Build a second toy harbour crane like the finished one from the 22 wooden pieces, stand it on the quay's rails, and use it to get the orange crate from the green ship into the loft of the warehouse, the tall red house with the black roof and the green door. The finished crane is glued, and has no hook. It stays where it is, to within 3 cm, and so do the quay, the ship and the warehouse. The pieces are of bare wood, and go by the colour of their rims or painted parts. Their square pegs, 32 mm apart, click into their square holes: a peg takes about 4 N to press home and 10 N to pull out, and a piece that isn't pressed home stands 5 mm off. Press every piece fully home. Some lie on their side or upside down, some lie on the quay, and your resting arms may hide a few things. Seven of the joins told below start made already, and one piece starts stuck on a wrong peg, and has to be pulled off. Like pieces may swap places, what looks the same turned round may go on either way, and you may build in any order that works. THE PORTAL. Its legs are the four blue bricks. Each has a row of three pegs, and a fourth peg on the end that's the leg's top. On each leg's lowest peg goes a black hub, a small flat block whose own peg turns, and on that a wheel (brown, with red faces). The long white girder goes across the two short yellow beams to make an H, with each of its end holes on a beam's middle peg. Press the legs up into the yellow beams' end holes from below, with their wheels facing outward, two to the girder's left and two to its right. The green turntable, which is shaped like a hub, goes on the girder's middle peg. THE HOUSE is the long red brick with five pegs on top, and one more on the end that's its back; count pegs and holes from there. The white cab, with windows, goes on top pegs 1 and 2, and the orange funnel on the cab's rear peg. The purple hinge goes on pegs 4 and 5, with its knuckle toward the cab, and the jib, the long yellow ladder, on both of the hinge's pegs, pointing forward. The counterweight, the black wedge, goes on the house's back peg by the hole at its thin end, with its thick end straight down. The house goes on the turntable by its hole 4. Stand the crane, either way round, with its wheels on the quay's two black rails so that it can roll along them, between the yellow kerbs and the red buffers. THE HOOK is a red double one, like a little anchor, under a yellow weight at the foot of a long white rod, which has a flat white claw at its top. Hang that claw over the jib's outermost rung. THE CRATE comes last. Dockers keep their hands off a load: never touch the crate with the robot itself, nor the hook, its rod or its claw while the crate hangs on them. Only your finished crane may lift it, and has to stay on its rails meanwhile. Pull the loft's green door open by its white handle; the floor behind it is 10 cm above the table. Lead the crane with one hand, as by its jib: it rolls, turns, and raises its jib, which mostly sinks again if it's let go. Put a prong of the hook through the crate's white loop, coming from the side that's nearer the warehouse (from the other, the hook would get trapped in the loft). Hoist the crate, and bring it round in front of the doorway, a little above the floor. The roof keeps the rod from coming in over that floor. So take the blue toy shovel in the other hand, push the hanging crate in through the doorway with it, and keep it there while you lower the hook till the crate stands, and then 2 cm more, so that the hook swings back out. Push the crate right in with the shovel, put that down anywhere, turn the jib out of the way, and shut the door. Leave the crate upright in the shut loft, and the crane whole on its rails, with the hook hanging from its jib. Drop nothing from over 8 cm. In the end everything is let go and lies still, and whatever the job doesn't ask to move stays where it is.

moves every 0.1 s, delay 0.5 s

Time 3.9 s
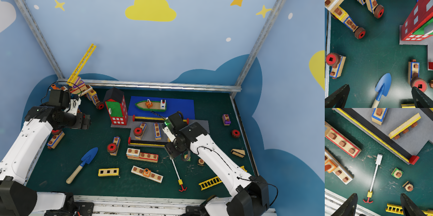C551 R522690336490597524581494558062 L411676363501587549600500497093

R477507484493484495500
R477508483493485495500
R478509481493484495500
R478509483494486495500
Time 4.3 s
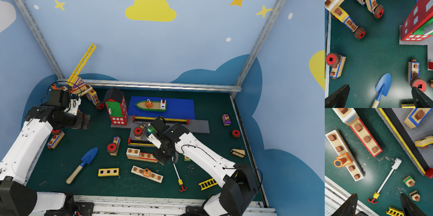C551 R509695331492599514565494576062 L411676363502587549600500497093

R481513484494487495500
R487513487495490496500
R489512490496492497500
R489510492496493498500
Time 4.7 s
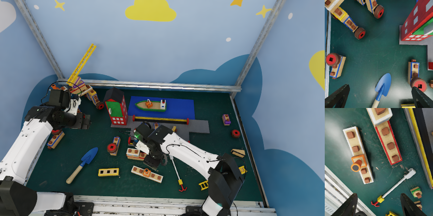C551 R500699327495600507549496587062 L411676364502587549600500497093

R492506494497495499500
R495505495497497499500
R497504496498498499500
R498506496498498499500
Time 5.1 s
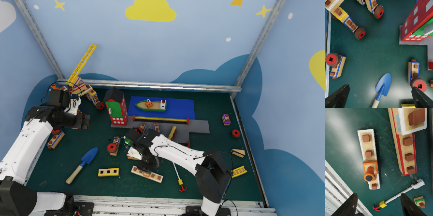C551 R494704323499600503539498592062 L411676364502587549600500497093

R500509495497498499500
R502511495497499498500
R504513493496499497500
R504511493496499497500
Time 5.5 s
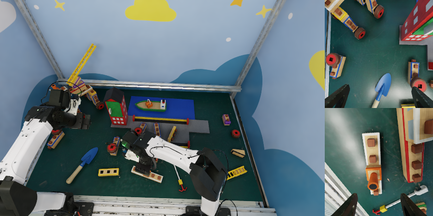C551 R491708323500600502535499594062 L411676364502587549600500497093

R505508493496499497500
R505505493496499497500
R505504492496499497500
R506504492496499497500
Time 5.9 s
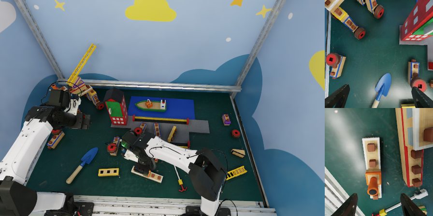C551 R490709323498600503534498594062 L411676364502587549600500497093

R506504492496499497500
R506504492496499497500
R506504492496499497500
R506504492496499497500
